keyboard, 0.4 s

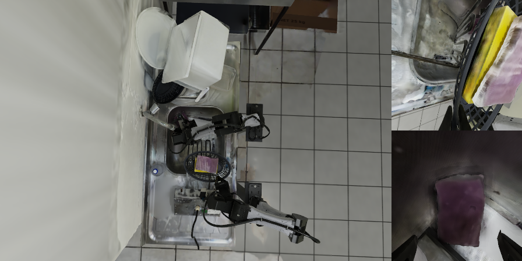R -72 1410 137, -24 86 45, 89 1 45, 90. L 114 1194 -155, -22 77 60, -22 -64 74, 5. Camera 1480, 0 100 8, 100 0 0

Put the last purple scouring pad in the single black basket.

R> a5 f24 w12 j1 L> x5
